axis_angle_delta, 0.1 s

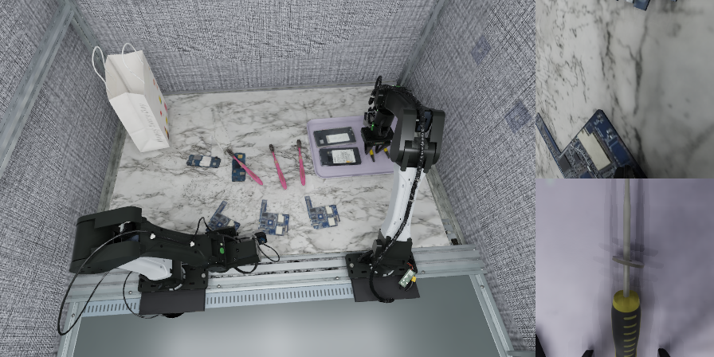R 405 -376 17, -13 -1 -99, 3 -100 0, 35. L 124 137 16, 63 -5 -77, -77 -13 -62, 0. Camera -169 23 902, 48 -1 -88, -6 -100 -2

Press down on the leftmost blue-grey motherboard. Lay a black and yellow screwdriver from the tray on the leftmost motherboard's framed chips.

right position: -0.5 0.1 -0.3; rotation: 0.11 0.99 0.00 1.6; gripper: 0.0
left position: -0.4 0.5 -0.6; rotation: 0.41 0.91 0.00 1.6
